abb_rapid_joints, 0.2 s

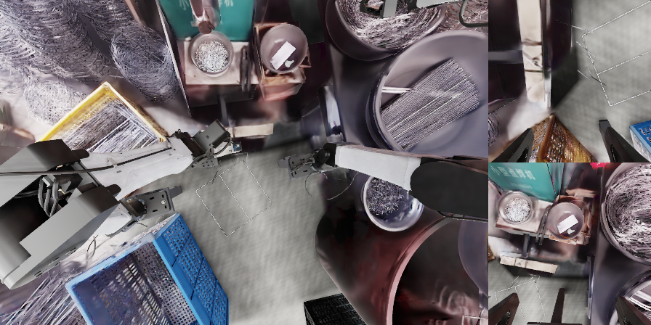R joints -12 77 98 -85 -5 -12, 273 -354 713, 46 -1 -89, 0 -100 2, 95. L joints -63 109 43 -16 3 32, 126 40 339, 2 -16 -99, -99 10 -4, 72. Camera 59 -12 974, 0 -8 -100, -25 -97 8
T_ROB_R: MoveAbsJ [-12.1,76.7,98.4,-84.7,-4.7,-11.6], vmax, fine, tool0;
T_ROB_R: g_MoveTo 94.6;
T_ROB_L: MoveAbsJ [-63.4,108.7,43.4,-16.3,3.2,32.2], vmax, fine, tool0;
T_ROB_L: g_MoveTo 72.1;

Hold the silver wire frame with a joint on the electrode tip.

T_ROB_L: MoveAbsJ [-69.9,116.3,44.3,-10.3,2.5,34.9], vmax, fine, tool0;
T_ROB_L: g_MoveTo 67.7;
